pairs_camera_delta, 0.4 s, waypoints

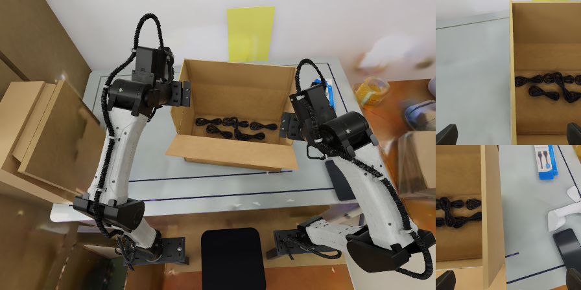R 246 -55 673, 18 -18 97, 98 14 -16, 94. L -139 -162 707, 10 -26 96, 99 10 -8, 94. Camera 895, -2 -48 -88

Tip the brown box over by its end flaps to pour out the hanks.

R: position x=-2 y=-73 z=+31 rotation rx=+4.5 ry=-3.4 rz=-2.9 | L: position x=+6 y=-37 z=+46 rotation rx=+0.1 ry=+0.6 rz=+0.6
